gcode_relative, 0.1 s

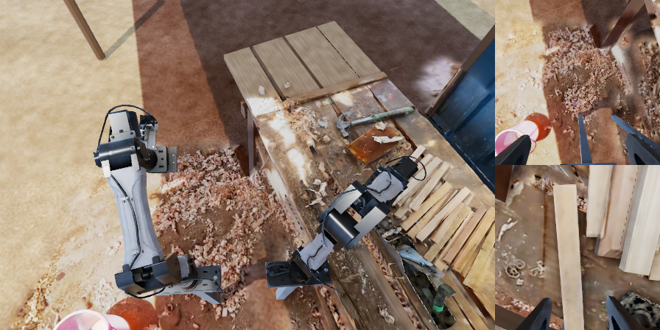R 228 -476 56, 22 -23 -95, -71 -70 1, 55. L 274 218 303, 46 -2 -89, -2 -100 1, 92. Camera -142 -24 984, 49 -1 -87, -6 -100 -2

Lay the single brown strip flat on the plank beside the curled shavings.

T1 G91 G1 X-0.5 Y1.2 Z-3.1 A0.0 B0.0 C0.0 S55.8
